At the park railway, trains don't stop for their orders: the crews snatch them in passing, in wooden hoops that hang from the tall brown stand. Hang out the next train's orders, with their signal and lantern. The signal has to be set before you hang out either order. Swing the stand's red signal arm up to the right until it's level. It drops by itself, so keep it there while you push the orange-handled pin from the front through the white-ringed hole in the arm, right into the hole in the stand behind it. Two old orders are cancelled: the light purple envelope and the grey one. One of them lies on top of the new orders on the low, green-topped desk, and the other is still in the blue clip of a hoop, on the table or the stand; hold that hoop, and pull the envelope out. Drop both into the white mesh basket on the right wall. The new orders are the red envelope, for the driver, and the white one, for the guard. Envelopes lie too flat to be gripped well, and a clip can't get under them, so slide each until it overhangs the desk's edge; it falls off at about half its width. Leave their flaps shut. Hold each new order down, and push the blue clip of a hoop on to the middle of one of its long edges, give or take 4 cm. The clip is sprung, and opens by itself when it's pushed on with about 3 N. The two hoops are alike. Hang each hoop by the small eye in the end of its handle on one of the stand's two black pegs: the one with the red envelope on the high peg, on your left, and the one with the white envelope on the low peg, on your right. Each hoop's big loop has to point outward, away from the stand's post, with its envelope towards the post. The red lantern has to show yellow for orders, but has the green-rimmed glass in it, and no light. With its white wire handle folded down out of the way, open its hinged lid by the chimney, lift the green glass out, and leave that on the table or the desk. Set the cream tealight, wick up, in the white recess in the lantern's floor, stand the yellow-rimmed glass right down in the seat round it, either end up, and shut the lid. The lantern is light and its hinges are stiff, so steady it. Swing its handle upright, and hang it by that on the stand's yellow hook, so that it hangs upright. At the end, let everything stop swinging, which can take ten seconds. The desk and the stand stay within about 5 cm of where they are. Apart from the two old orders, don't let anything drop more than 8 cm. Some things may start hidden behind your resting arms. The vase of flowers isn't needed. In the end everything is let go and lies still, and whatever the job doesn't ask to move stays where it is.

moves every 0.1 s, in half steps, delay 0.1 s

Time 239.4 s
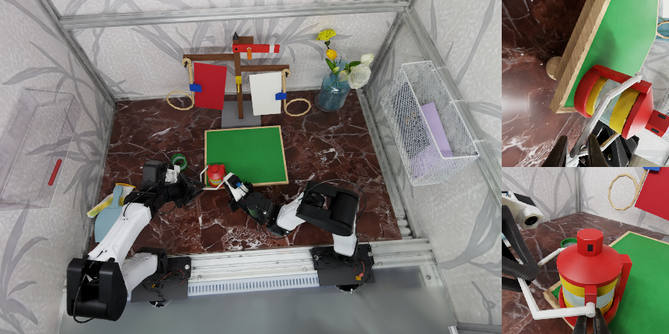C563 R468718346430514570570499571008 L451715341567564538546424546019

L500454504472496528500
R498500496 L502454502470496532500
R496502496 L506456504465494536500
R498500496 L508462503461494539500
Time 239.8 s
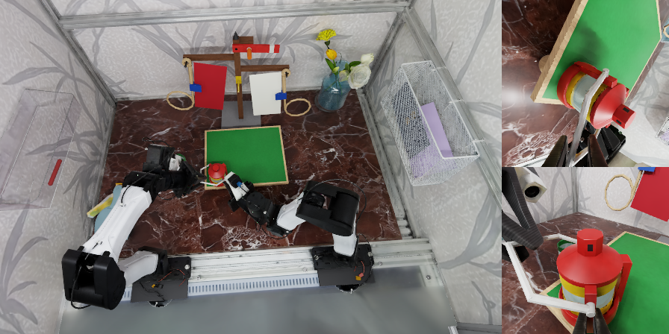C563 R468718346431514571571499570008 L452707343561573532554433551019

L510470505459492541500
L510476505459490543500
L508484505459490543500
L508486505459490541500
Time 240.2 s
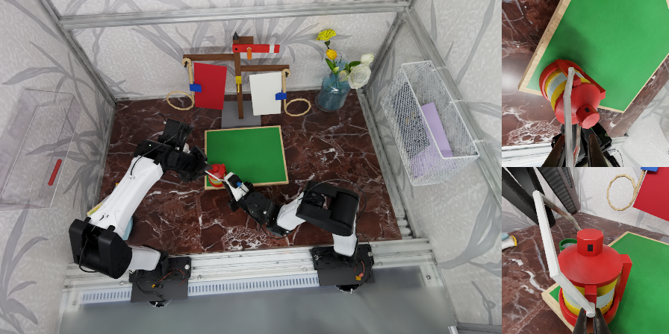C563 R468718346430514570570500571008 L458698349546587518565453560019

L506492502461490539500
L506496500463492540500
L502500496467492536500
L504502498474494532500
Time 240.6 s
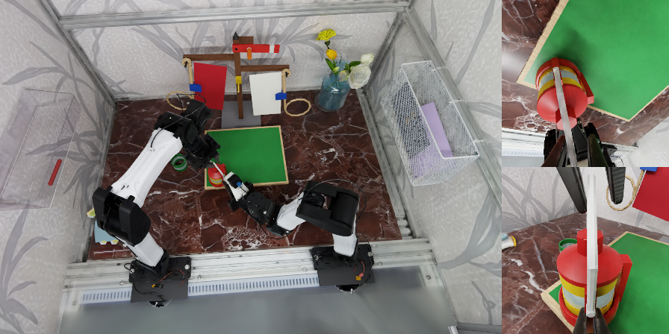C563 R468718346430514570571500570008 L463697354531595503570475567019

R496500496 L500500494482494523500
R496500494 L497498492491496515500
R494500494 L489476489504496502516
R494500494 L483454489510496495516
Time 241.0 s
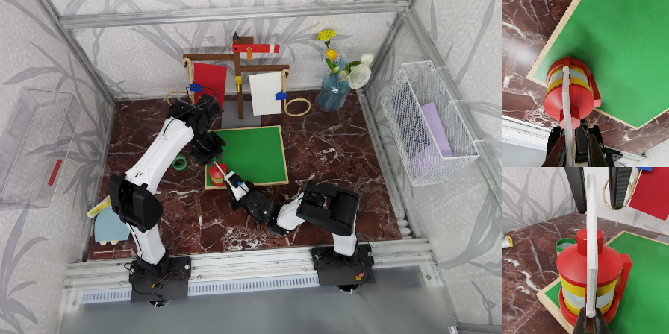C563 R468718346431514571572500570008 L464697354523597495571487569022

R496500498 L473440486519500491515
L465430482525504492506
R504502504 L455446485530514502500
R505500508 L453466489533522512500
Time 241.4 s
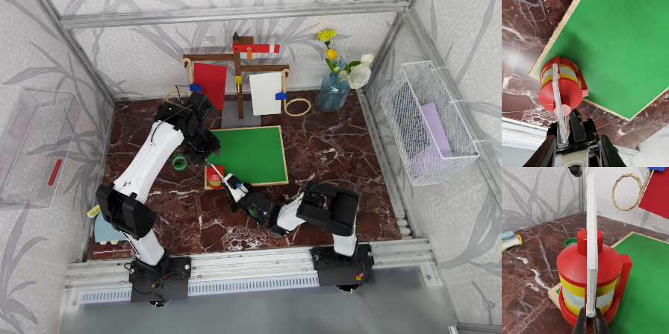C563 R467718344428515568568499573008 L461689353528596504571477567039

R507500509 L450482495535528520500
R507500509 L446486502538530527500
R507474509 L441482508542530529500
R506446506 L439478508544530529500
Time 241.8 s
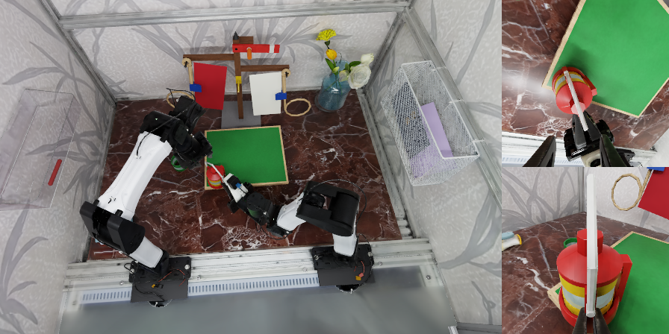C563 R467718344428515568569499573008 L455687351524596515580471553039

R512434525500500502493 L439476510544528529500
R517434545 L441476512546528529500
R521464568500494500493 L447476514542526529500
R524490580498490496493 L451478515538524527500
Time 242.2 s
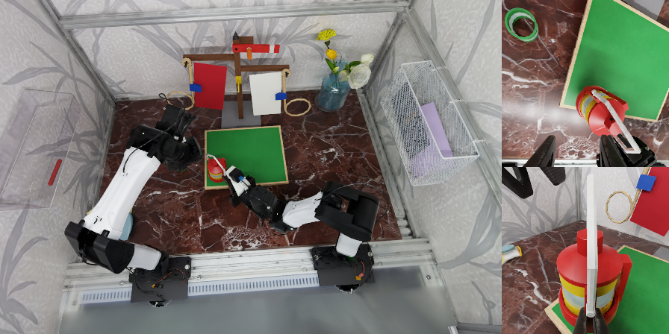C563 R470708348429512569570500572008 L448684351518593531590471534039

R519500573498486494493 L457478515534522524500
R513496567500480498493 L457480513535520522500
R507488567502478500493 L459478511535520522500
R506488565502478500493 L461476511535520522500
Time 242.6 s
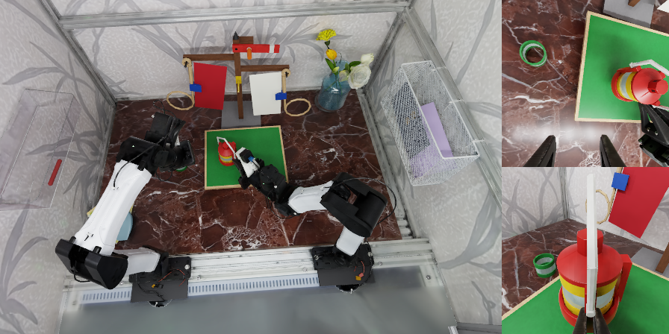C563 R477707363430514569570500571008 L443683352515589543595475519039

R505496567500478498493 L461474513535520522500
R509504567500478498493 L461476513535520520500
R510508565498478498493 L463476513533518520500
R511508567498478498493 L465474514533520520500
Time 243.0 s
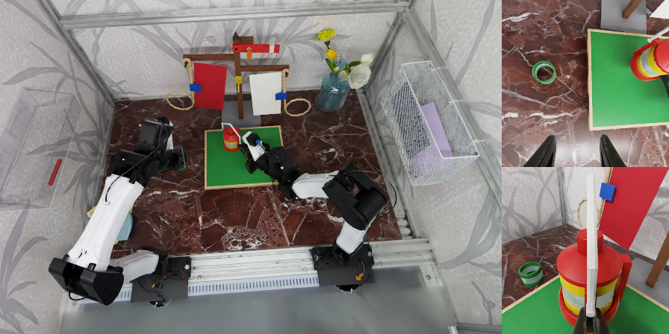C563 R482704376426513566567500575008 L437682352513583554598481506039

R509504569498476498493 L469472514535520520500
R509502567500476498493 L469474512533520518500
R510506563498478498494 L473472510533522516500
R506510553498480498494 L477472510531520514500
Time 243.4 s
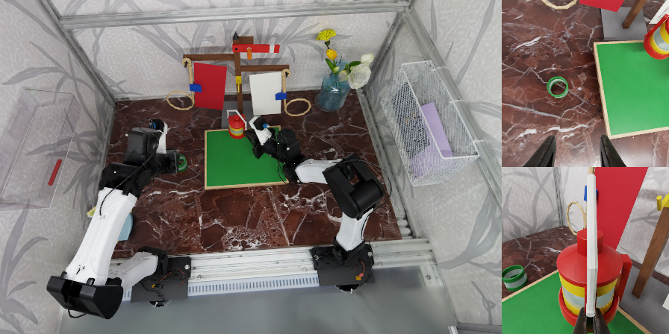C563 R486703389423512562562499578008 L432680352511577563599489495039

R503514542496482498493 L483474511529520514500
R500514534496484498493 L489474509525518512500
R498514526496486498493 L493476510521514510500
R494514524496488498493 L497478508516510507500
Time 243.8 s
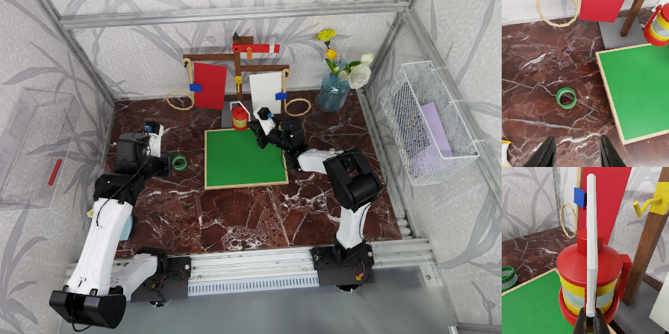C563 R489702397420512558559499581008 L428679352512570570599496486039

R492514522496490498493 L499482508512506505500
R492514522496492498493 L500484506508502503500
R494516522496494498493 L500486504508500501500
R496516522496494498493 L498486504506500500500
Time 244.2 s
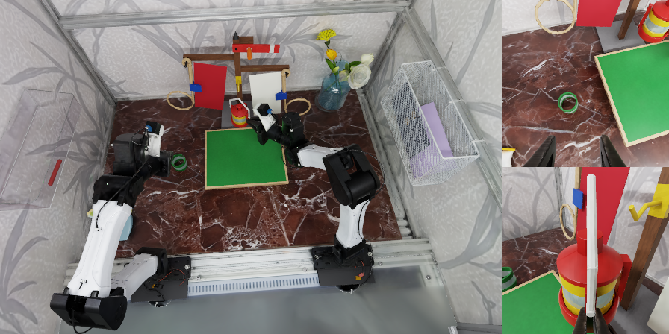C563 R488702399418513556557499582008 L428678353513568572598499483039

R496516524496494500493 L498486504506500500500
R496514522496494500493 L498488502
R497514516 L500488502
R495514510 L500490502
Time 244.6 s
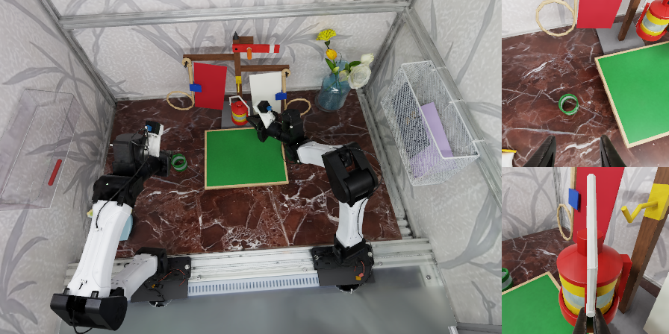C563 R488702402418513556556499583008 L428677353513567573598499482039

R496514506 L500494502
R496514506
R496514506
R496514506
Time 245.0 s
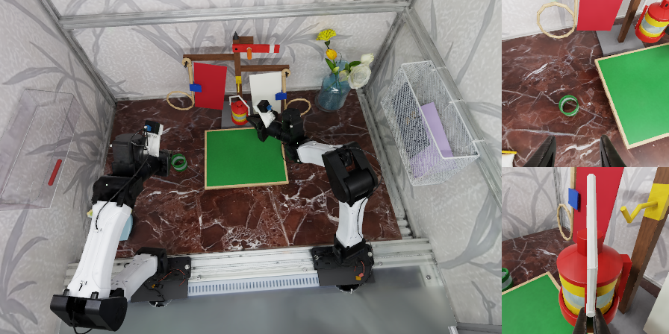C563 R488702402418513556556500583008 L428677353514567573598499482039

R498514506
R500510504
hold
hold
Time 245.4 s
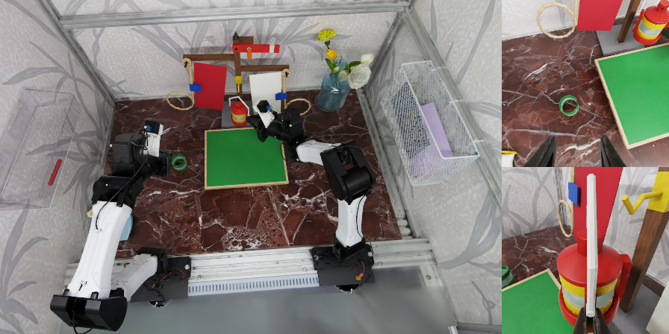C563 R488704403417514554555501584008 L428677353514567573598499482039

R498496500
hold
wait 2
R497500518
R495500538
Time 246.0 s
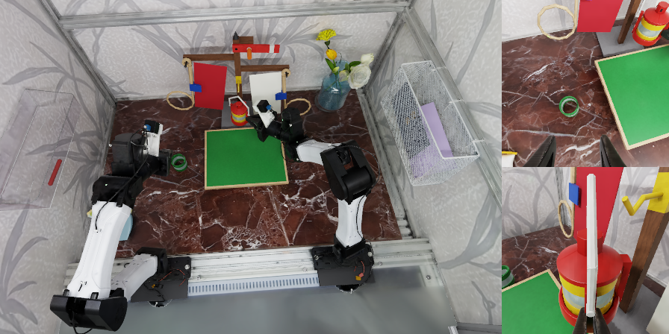C563 R488704403417514554554501584008 L428676353514566574598499482039

R495502548
R501508548
R503514540
R502516534
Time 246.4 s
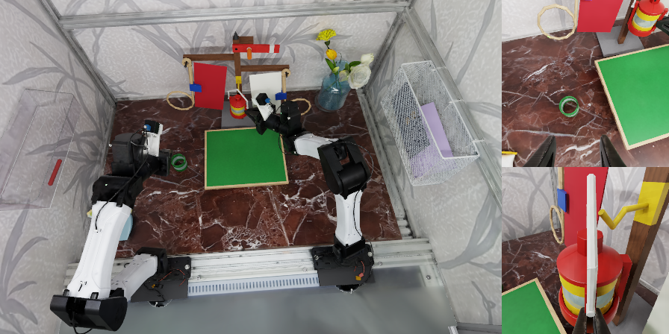C563 R487703410417512554555500584008 L428676353514566574598499482039

R501514520
R499520510
R500522502
R500524502
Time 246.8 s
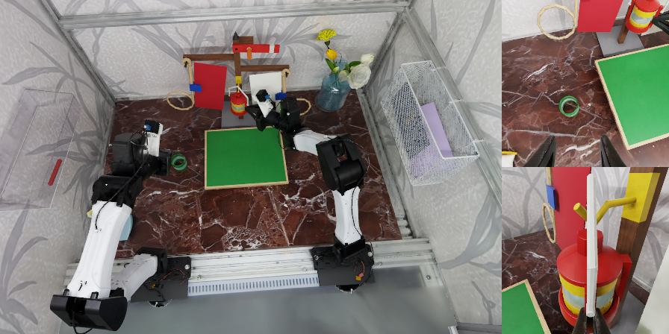C563 R487704415417513554555500584008 L428676353514566574598499482039

R500522502
R500520502
R500518502
R498514500
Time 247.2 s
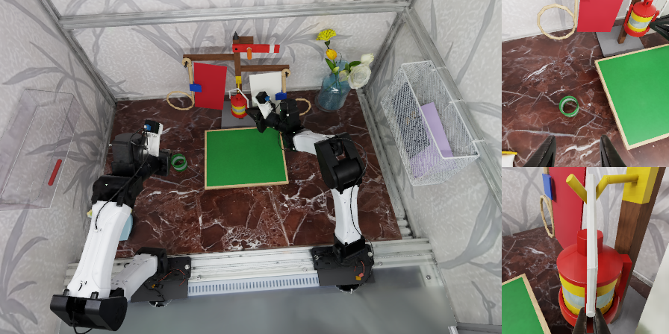C563 R487708415417515554555501584008 L428676353514566574598499482039

R500510500
R500510498
R500510498
R498510498
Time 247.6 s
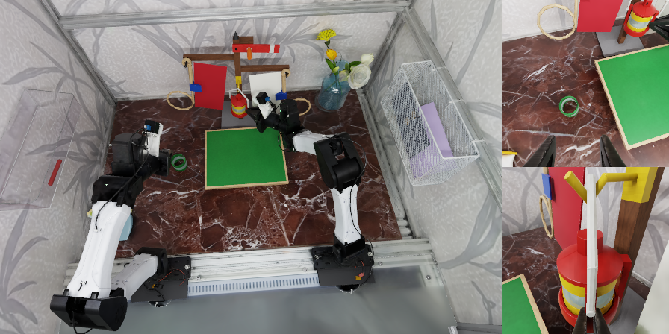C563 R487708416417514554555501584008 L428676353514566574598499482039

R498510498
R500510498
R500510498
R500510496
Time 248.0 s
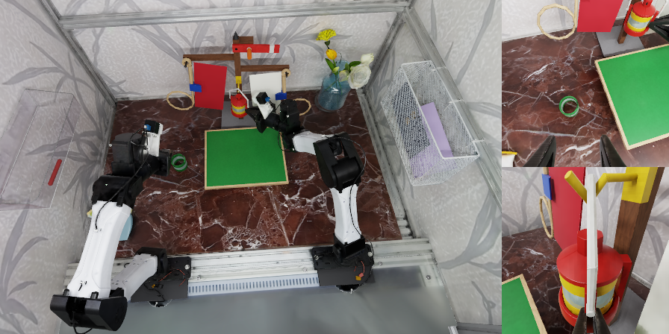C563 R487708416417513554555500584008 L428676353514566574598499482039

R500508496
R500508496
R500508496
R500508496
R500508496
R502512498
R502516498
R500516498498500498533
R500516496498500498533
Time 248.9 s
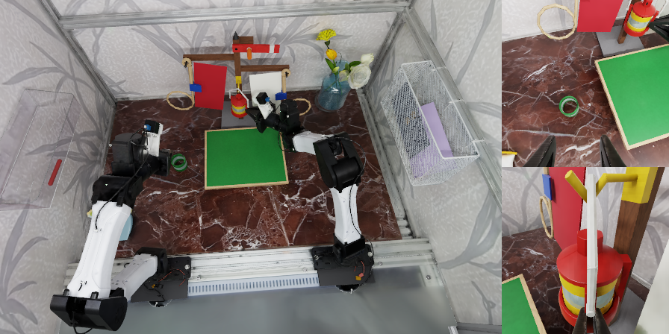C563 R487708416417513554555500584012 L428676353514566574598499482039

R500516498496502498524
R504518498494502498500
R504520500494504498500
R504520500494504498500
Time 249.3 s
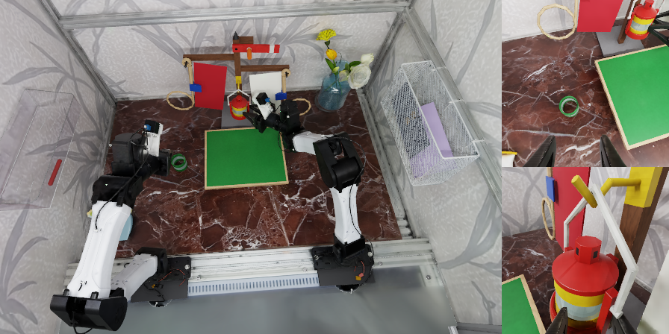C563 R487708416416512554554498584040 L428676353514566574598499482039

R504516500494504498500
R504512504494504498500
R504510504
R506508498
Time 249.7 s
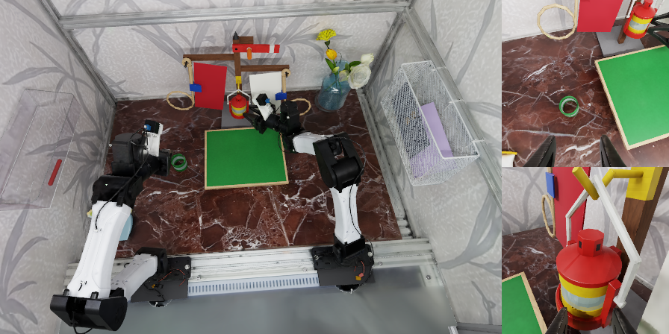C563 R487709415417513554554499584040 L428676353514566574598499482039

R510506495
R523502486
R534492478
R548472471
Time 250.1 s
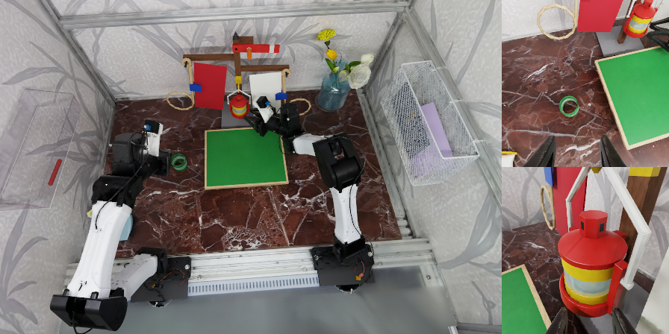C563 R489714413417517554555502584040 L428676353514566574598499482039

R556444468510500505500
R561422460516496507500
R557418456518494507500
R549428459518494505500
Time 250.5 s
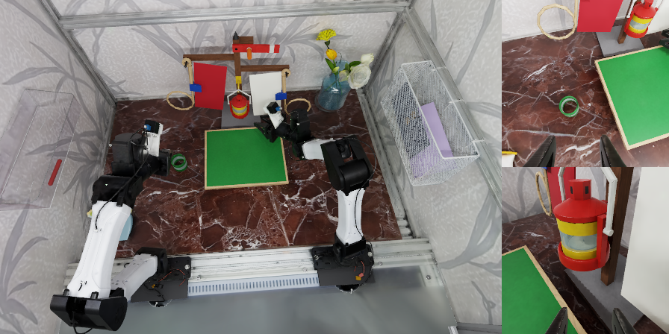C563 R499715408419520555557505582040 L428676353514566574598499482039

R539436465516494505500
R530444468514492505500
R524448472514492503500
R520448475514494503500
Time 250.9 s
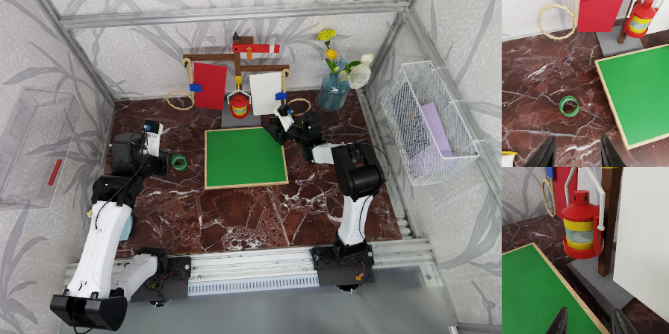C563 R507712404419518555557504582040 L428676353514566574598499482039

R515450479514494503500
R511452481512494503500
R511454483512494503500
R513454483512496503500
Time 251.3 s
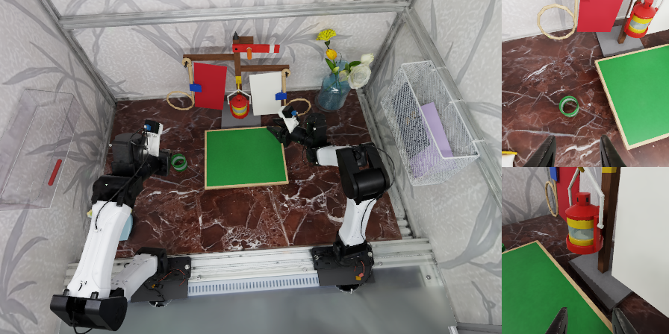C563 R510711401418518555556504582040 L428676353514566574598499482039

R513456483512496503500
R509458485512496503500
R503458490512496503500
R499458492512496503500
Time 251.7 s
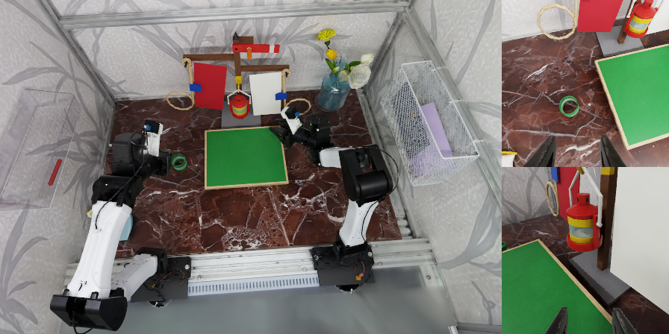C563 R512710400419518555557503582040 L428676353514566574598499482039

R498458494512496503500
R498458494512496503500
R496458494512496503500
R498464494510496503500
R498478496506496502500
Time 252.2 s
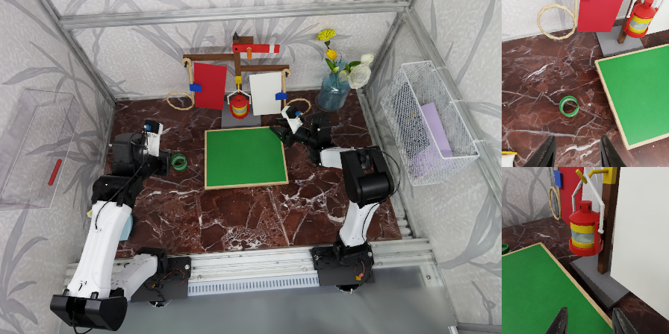C563 R512707399418516555556501583040 L428676353514566574598499482039

R500494498
hold
hold
hold
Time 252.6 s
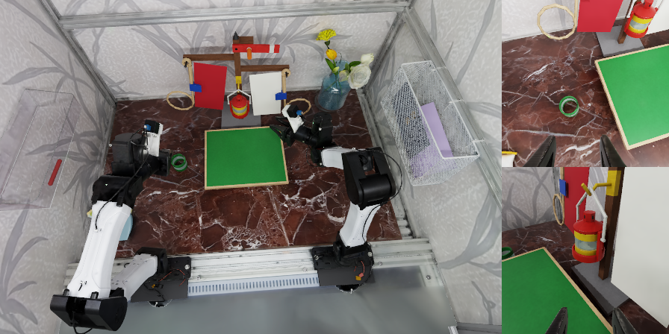C563 R512705399417514554554500584040 L428676353514566574598499482039

hold
hold
hold
hold
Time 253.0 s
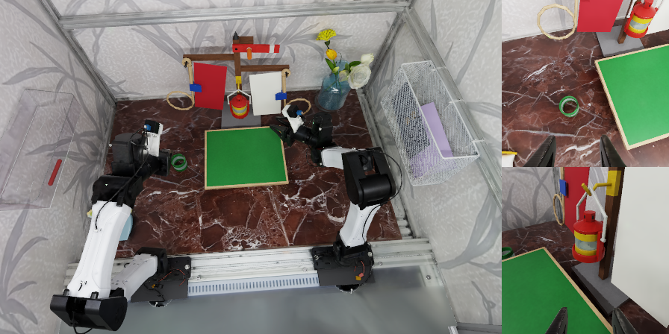C563 R512705399417514554554500584040 L428676353514566574598499482039

hold
hold
hold
hold
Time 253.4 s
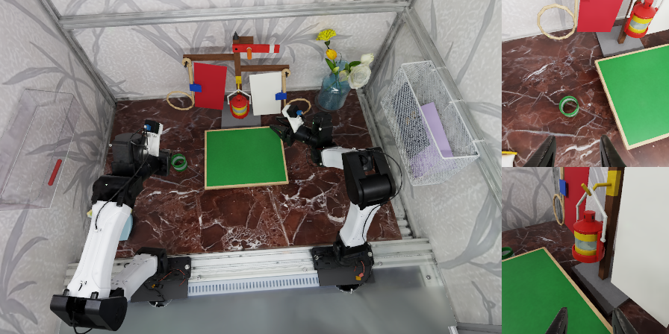C563 R512705399417514554554500584040 L428676353514566574598499482039

hold
hold
hold
hold
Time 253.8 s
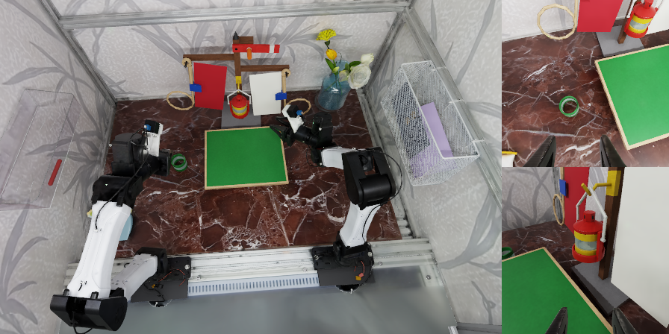C563 R512705399417514554554500584040 L428676353514566574598499482039

done
